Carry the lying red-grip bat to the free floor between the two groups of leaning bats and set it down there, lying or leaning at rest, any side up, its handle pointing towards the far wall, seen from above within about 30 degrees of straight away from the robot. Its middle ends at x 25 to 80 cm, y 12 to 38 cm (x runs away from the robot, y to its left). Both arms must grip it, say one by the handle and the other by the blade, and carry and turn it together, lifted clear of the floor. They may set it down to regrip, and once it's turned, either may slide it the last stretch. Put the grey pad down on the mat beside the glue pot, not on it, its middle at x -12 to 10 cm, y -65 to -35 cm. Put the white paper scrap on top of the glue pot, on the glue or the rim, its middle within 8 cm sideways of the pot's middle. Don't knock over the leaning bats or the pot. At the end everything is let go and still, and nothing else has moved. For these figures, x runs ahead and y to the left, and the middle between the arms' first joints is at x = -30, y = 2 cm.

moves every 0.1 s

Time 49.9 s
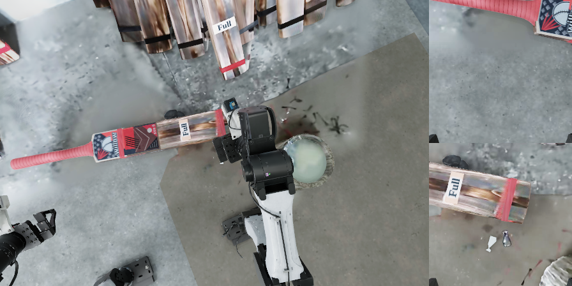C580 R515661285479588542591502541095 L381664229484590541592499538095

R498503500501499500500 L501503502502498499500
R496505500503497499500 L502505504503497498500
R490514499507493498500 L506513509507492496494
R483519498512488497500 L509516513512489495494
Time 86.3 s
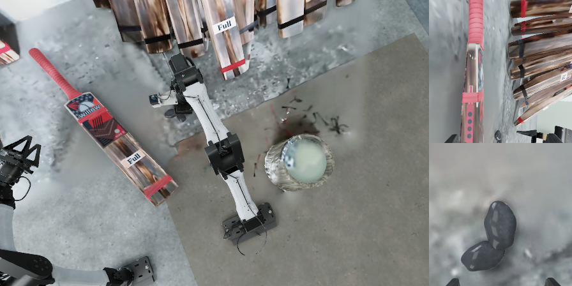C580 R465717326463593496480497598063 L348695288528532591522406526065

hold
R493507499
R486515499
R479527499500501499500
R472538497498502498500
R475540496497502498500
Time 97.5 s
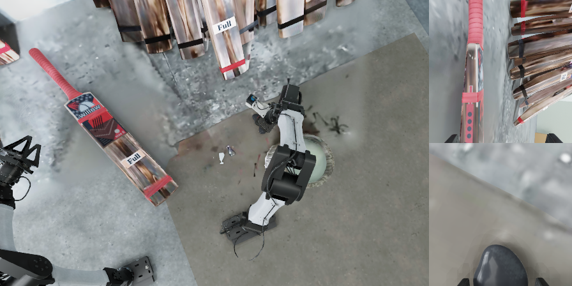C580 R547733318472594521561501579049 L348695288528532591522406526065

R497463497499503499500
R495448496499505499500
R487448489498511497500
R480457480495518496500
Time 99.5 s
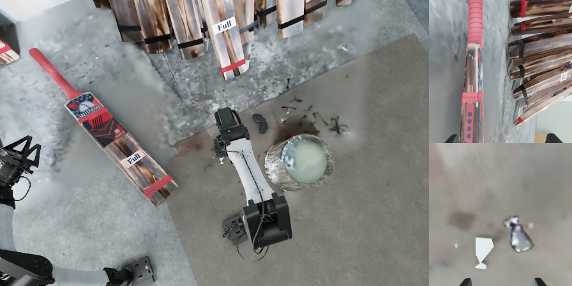C580 R513720284497600501598503520046 L348695288528532591522406526065

R493492487500508498500
R494492489500507498500
R495493490500506498500
R495493490501505498500
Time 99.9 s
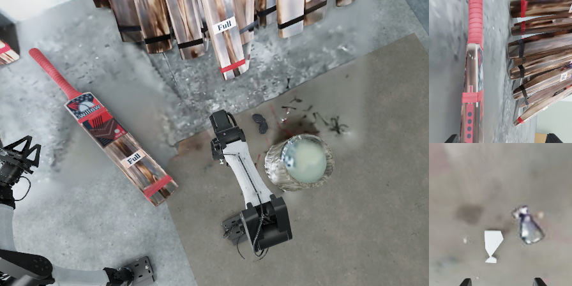C580 R511720281498600499599502514046 L348695288528532591522406526065

R495493490501504498500
R495493490501504498500
R497492492501503498500
R499493494501503498500
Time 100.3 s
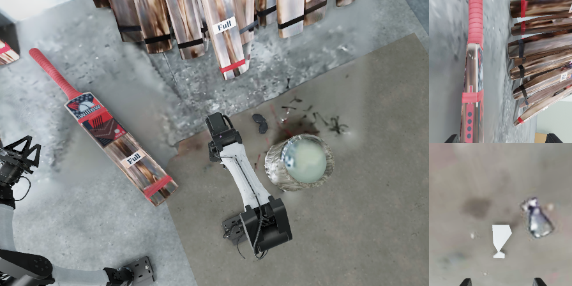C580 R508720279498600498599502511046 L348695288528532591522406526065

R501493496501502498500
R501493497
R501493497
R501493497
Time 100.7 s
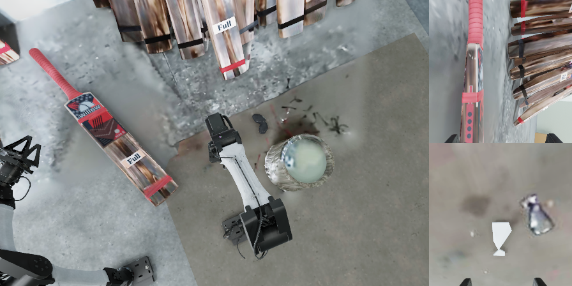C580 R508720278499600498600501510046 L348695288528532591522406526065

R501493498
R501495499
R500498500
hold
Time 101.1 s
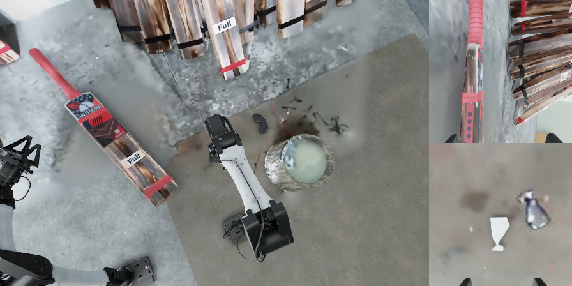C580 R509718278500600499600500509046 L348695288528532591522406526065

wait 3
R500509504
R499518507
R499530509
R500542508
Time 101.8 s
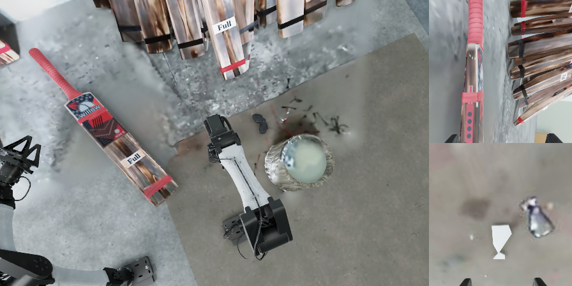C580 R508720279500600500600500509046 L348695288528532591522406526065

R501543507
R500539507
R499529508503499501500
R499523508503499501500
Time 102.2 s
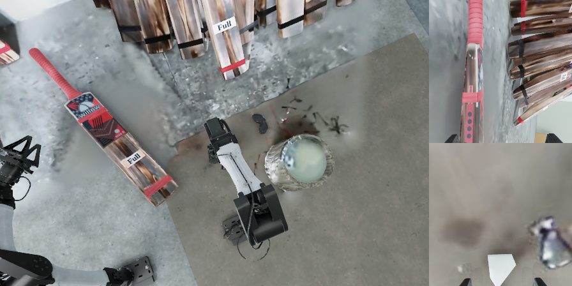C580 R508732279501600499600500509046 L348695288528532591522406526065

R500515506
R501511505
R502509502500499500495
R502509501499499500495
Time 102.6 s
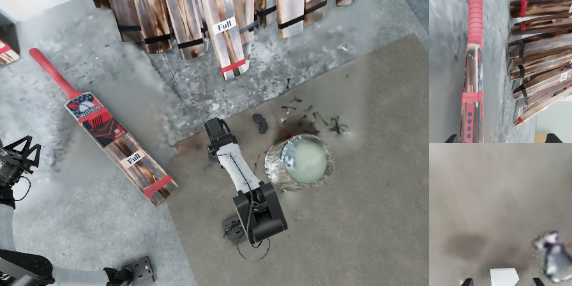C580 R508733280500600501600500509043 L348695288528532591522406526065

R502509499499499500494
R503509499498499500494
R503507498498499500494
R502504500499500500494
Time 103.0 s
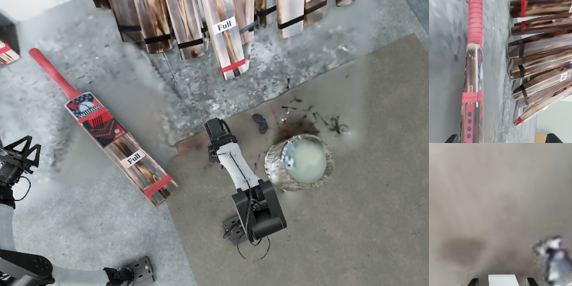C580 R508735280500600500599500510034 L348695288528532591522406526065

R501503500500500500494
R501502500499500499494
R502502499499501499494
R502502499499501499494
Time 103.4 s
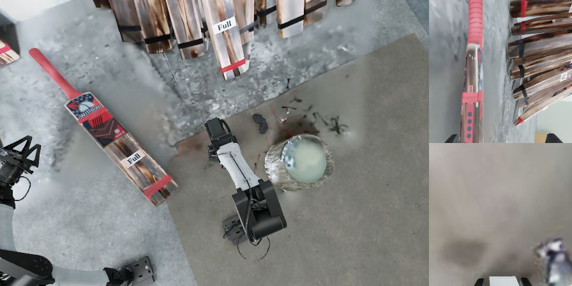C580 R508735280499600501599501511027 L348695288528532591522406526065

R502502499499501499494
R501502498499500499494
R501502498499500499494
R501502498499500499494
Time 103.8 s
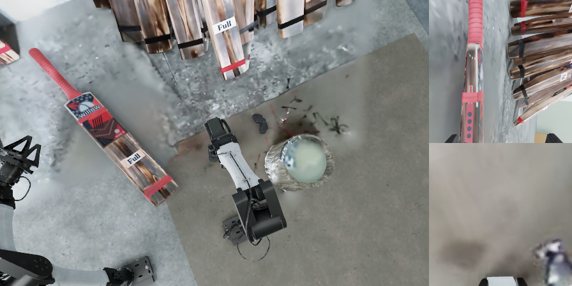C580 R508735281499600501599501510021 L348695288528532591522406526065

R501502498499500499495
R501502498499500499495
R501497498499500499507
R501492498
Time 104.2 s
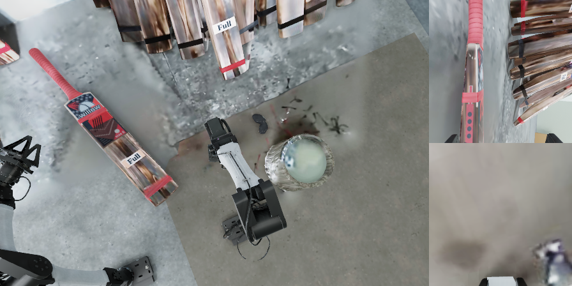C580 R508735281499600501599501510021 L348695288528532591522406526065

R501482498
R501472498
R500462500
R498456502
